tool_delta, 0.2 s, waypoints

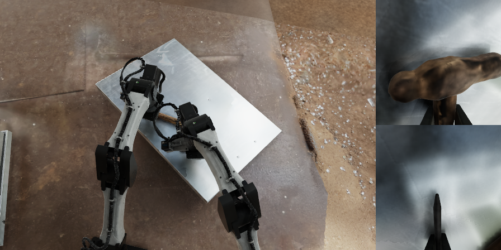R 25 988 336, -2 100 5, -4 -5 100, 5. L -128 981 486, 3 99 17, 37 -17 91, 21. Camera 1081, 0 91 40, 100 0 0

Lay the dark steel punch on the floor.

R499501499500500500495 L498500499500499500479
